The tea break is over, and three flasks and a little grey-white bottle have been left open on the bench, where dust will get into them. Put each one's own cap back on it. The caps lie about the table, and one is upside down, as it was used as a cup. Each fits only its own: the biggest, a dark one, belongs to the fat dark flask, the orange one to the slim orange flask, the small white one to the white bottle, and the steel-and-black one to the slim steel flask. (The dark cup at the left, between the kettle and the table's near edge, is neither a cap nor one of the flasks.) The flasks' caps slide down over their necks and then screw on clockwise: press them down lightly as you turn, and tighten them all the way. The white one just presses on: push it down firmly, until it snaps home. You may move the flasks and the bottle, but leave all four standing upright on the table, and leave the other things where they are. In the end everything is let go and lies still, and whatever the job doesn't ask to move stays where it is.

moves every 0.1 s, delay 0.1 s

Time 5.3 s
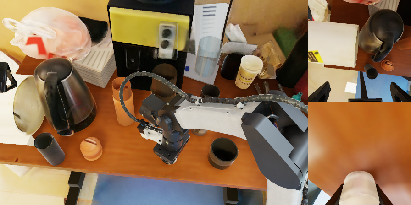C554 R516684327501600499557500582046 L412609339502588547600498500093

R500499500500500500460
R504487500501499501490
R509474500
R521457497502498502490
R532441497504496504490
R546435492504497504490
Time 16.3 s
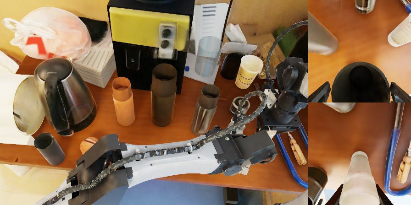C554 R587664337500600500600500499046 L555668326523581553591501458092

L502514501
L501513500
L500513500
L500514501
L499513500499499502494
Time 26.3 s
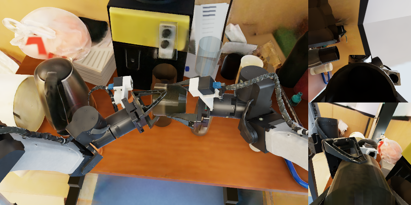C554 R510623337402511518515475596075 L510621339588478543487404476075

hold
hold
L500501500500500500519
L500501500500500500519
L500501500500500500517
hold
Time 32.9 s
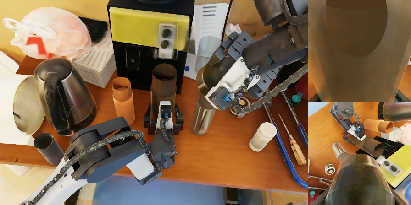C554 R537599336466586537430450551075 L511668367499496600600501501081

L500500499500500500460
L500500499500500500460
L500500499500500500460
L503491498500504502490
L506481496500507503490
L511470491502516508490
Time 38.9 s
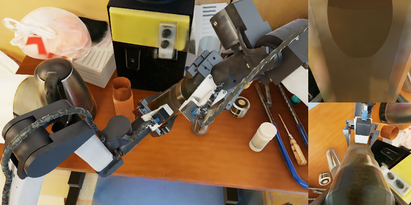C554 R527614339466586538430450551075 L515650356571494570563551441077

L500503500
L500503500
L500503500
L500503500
L500502500
L500503500
R501499500500500500518 L500502500
R501499500500500500518 L500502500
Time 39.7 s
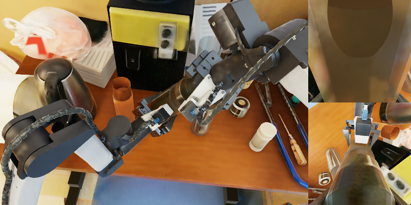C554 R527614340467586538430450551075 L514650356571493571563551442077

R501499499500500500516 L500502500
R499499498
R499499498
R499499498
R496503499500498501500
R494507501500497500500
R492511503501496500500
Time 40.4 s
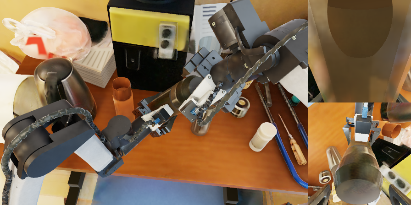C554 R528614340468586540430451551091 L514651356571495571563551441077

R491516504501495499500
R491517503500495498500
R491513502501495499500
R493509502501496499500
R495509501500497499500
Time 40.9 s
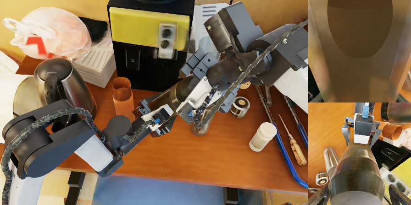C554 R526617342468586540428450548091 L514651356571495571563551441077

R496507500
R496507499
R496507499
R496508499
R497507499
R498505500
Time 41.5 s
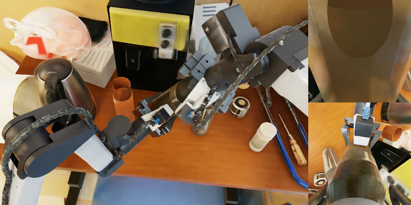C554 R525618342467586540427450547091 L514651356571495571563551441077

R499502500
hold
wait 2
R500501499500500500495
R500501498500499501495
R501501498500499501495
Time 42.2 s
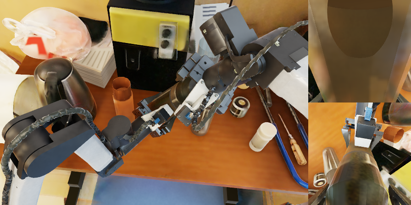C554 R525619342468586539426451547089 L514651356571495571563551441077

R501499498500499501495
R501496499501500501495
R501495499501500501495
R501495499501500501495
R502495499501500501495
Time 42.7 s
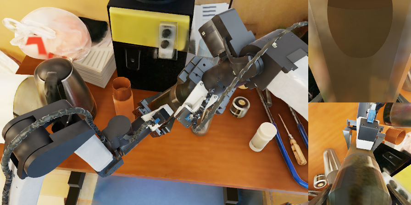C554 R525620341468587538426452546080 L514651356571495571563551441077

R501496499501500501495
R501496499501500501495
R502496499501500501495
R502497500501500501495
R501498500501500501495
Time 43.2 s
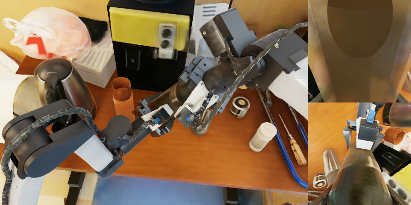C554 R525620341467586538426451546075 L514651356571494571563551441077

R498503502500501501509
R496507504499502502500
R495509505495512506500
R495510506491522510500
R495509506485538518500
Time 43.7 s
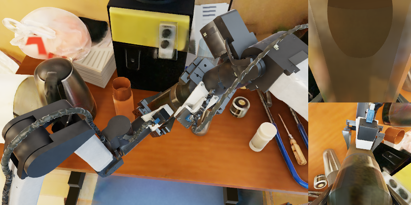C554 R525620341467586539429450549075 L514651356571495570563551441077

R495509506479550523500
R495508506475560528500 L500498500
R494507505473566531500 L500497500
R494507506472569532500 L500497500
R494506506471570533500 L500496500
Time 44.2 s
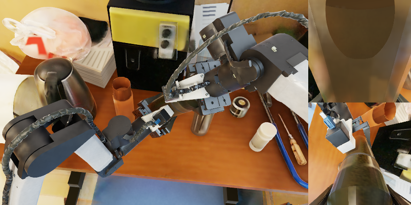C554 R525622341467586538485455588076 L514652356571496570562552441077

R494505506471571533500 L499496501500499497490
R495504505471572533500 L499496501500499497490
R496504505471572532500 L499497501
R498503504471572532500 L499498501
R499503503471572531500 L499499502
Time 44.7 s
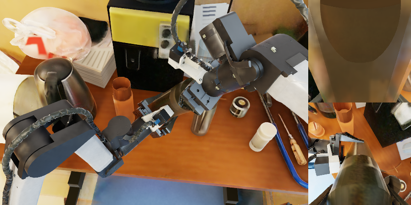C554 R524622341465586538569496572076 L515651355572494570562551440077

R500502502470571531500 L499499502
R500502501470571531500 L499500502
R500501501470571531500
R500501500470571531500 L499500502
R499500500469571532500
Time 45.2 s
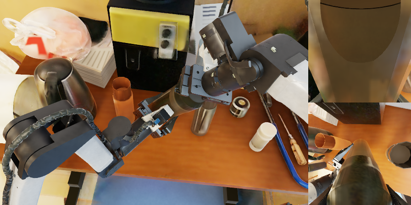C554 R524622341466586539592540493076 L515651355571494570563550440077

R498500500470569532500
R498500501472568531500
R498500501476559526500
R496498503479553525509 L497498504502497501490
R494497503485538520500 L496498504502497501490
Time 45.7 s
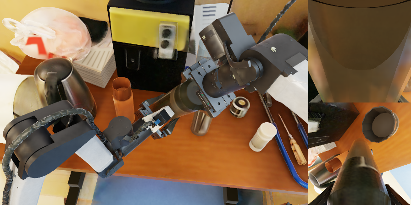C554 R525622340467587538549550429077 L516651355573495569562549439077

R495497504491524512500 L498498502
R499498504496513505500 L501498499
R500499504497509503500 L501498499
R500499504498508502517 L501498499
R500499504498508502517 L501498499
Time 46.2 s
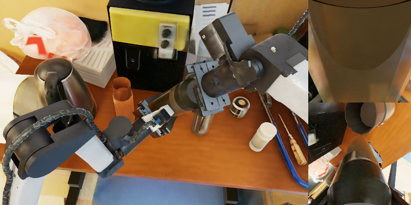C554 R523621340464586537526547416080 L515651356570495571563551441077

R500499504499505500510 L502498498
R501501504 L503498497
R501503503 L504498497
R502505501500499497500 L503498497
R502503500500498497500 L503498497
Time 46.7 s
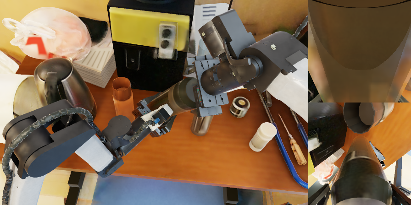C554 R523621342464585538518547413092 L514651356570495572563551442077

R501502499 L503498497
L502498498
L502498498
L501499499
hold
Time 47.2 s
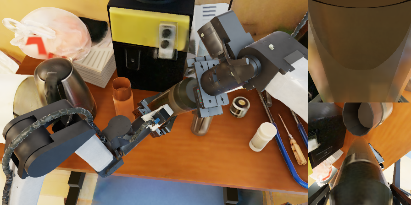C554 R523621341466586538520546414092 L514651356571495571563551441077

hold
R504487495
R509475490501498500500
R514464485502498499500
R518462480501497499500
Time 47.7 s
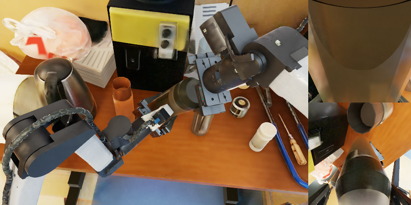C554 R524617340465586538522547415092 L515651356571495571563551441077

R519469480 L499500502497493496490
R517476482500498498500 L497503504492487492490
R513488486 L496506507488478487490
R510495490 L494511510486473484490
R508499494 L491520516485468483490
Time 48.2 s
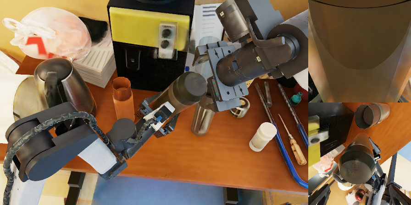C554 R527606335465586538526548416092 L516649356563492577573541445077

R506498496 L486529521484465484490
R505497498 L481536525486463484490
R505496498 L479540525487463485490
R504497498 L479545522489465487490
R503497498 L480548518490468489490
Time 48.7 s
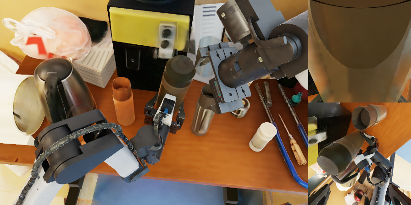C554 R528606335466586538527547416092 L515653364527490596596511474077

L483547511491475494490
L486545506492481498490
R500503501 L489540501493488503490
R499503501 L493537499494493506490
R499502500 L496533498494497508490
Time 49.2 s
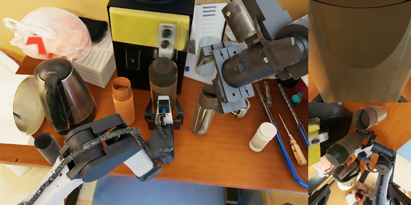C554 R529605334466585539526548416092 L511662368500491600600494499077

R499503500 L498529497495499508490
R499502500 L499524497495499508490
R499502500 L500521497496499508490
L500520497496500507490
L500520497496500508490
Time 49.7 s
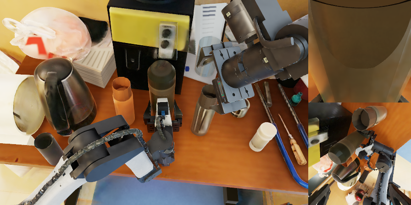C554 R529606334466586539526548416092 L510664368498492600600494501077

L500520497496500508490
L500519497496500508490
L500515498496500507490
L499510499497500506490
L499508500497500505490
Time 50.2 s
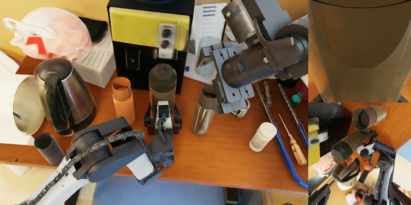C554 R529606334466586538526548416092 L510667367499494600600496501077

L499508500497500505490
L499508500497500505490
L499508500497500505490
L499508500497500505490
L499508500497500505490
L499507500497500504490
L499507500497500504490
L499507500497500504490
L498507500498499503490
L498506500
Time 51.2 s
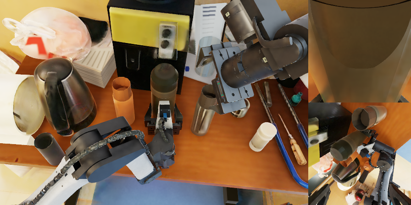C554 R529606334466586538526548416092 L511668368499495600600499501077

L498506500
L498506500
L499506500
L499506500
L499506500
L499505500
L499505500
L499505500
L499504500
L499504500
L499504500
L499504500
L499504500
L499504500
L499504500
L499504500
L499504500
L499504500
L499504500499500501516
L499504500499501501516
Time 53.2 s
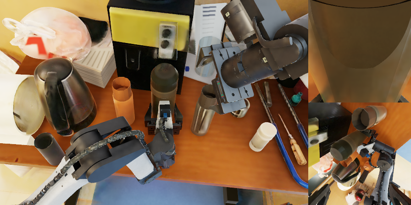C554 R529606334466586538526548416092 L511668368499495600600499501078

L500503499499501501515
L503488500503502496500
L505478501505502493500
L505479502505502493500
L505477489504502493500
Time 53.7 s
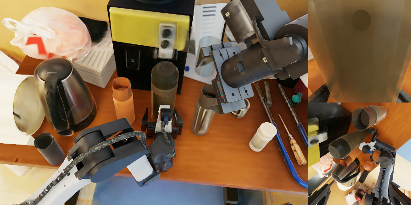C554 R529606334466586538526548416092 L509674367498500600600507502092

L505477476502501494500
L504476465499501498500
L505473459498501502500
L500474465495501513500
L495479473491501525500
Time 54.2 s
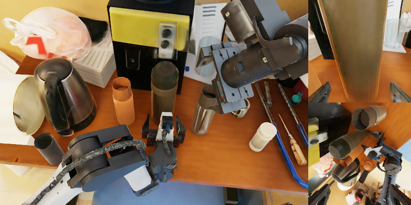C554 R529606334466586538526548416092 L511670356502501600600508498092

L487485480488502538500
L483490483485504547500
L477498483483507553500
L474504482481510556500
L470509482478513556500
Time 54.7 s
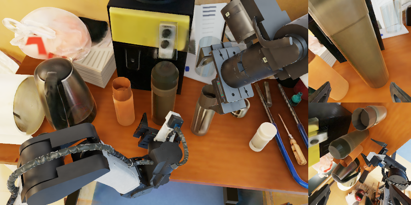C554 R529606334466586538526548416092 L506662349502516599587549490092

L468512484475515555500
L464513485471518551495
L460514487468519548495
L456512487463520540500
L457509484459520534500
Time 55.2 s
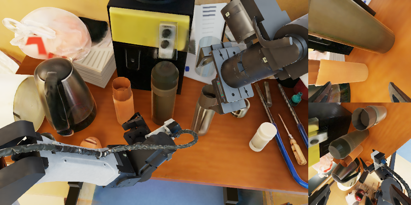C554 R529606334466586538526548416092 L494663344502547588541580457088

L456505480455519524500
L454504475452518517500
L447508470450513511500
L444509466449510506500
L443510464450504501500
